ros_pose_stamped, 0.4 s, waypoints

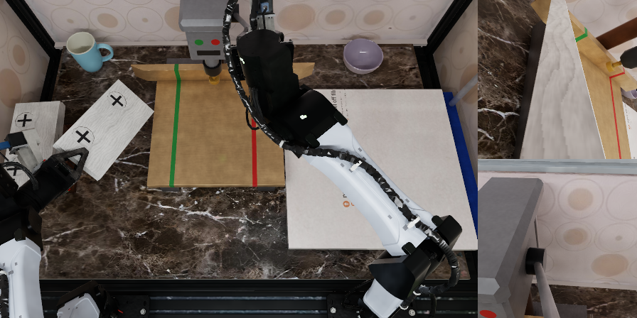R 460 -38 412, 96 9 -27, 10 -100 0, 32. L 306 328 224, 83 -40 -39, 5 -65 75, 18. Camera -6 -15 942, 39 1 -92, 0 -100 -1
right_pose: {position: {x: 0.4605, y: -0.0384, z: 0.4123}, orientation: {x: -0.795, y: -0.039, z: -0.605, w: 0.028}}
right_gripper: {position: 0.0318}
left_pose: {position: {x: 0.3061, y: 0.3282, z: 0.2242}, orientation: {x: 0.807, y: 0.213, z: 0.420, w: 0.357}}
left_gripper: {position: 0.0180}

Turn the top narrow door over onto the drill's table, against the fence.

right_pose: {position: {x: 0.4605, y: -0.0385, z: 0.4123}, orientation: {x: -0.795, y: -0.039, z: -0.605, w: 0.028}}
right_gripper: {position: 0.0000}
left_pose: {position: {x: 0.3161, y: 0.2632, z: 0.2493}, orientation: {x: 0.777, y: 0.196, z: 0.214, w: 0.559}}
left_gripper: {position: 0.0000}
